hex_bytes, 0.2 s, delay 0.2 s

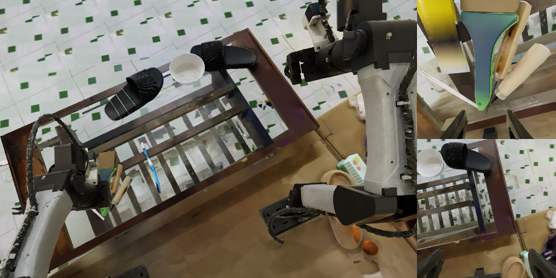R 225 543 380, -14 89 44, 96 1 27, 93. L -300 792 123, -1 100 6, 99 0 15, 44. Camera 860, 0 94 35, 100 0 0

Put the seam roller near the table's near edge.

8008008008008008000008007F67F77FA7F97E6856
